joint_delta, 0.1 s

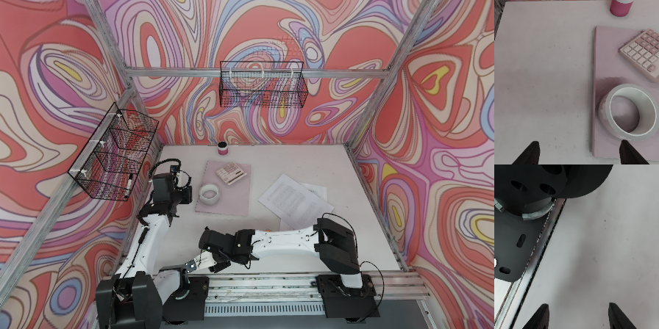R joints 80 117 85 -23 -2 -37, 85 207 87, 6 57 -82, 88 36 32, 48. L joints 6 63 41 -20 5 4, 329 324 166, 74 0 -67, -1 -100 0, 64. Camera -115 72 873, 63 -2 -78, -2 -100 1

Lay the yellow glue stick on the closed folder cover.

R542457455535528575501 L500500500500500500501
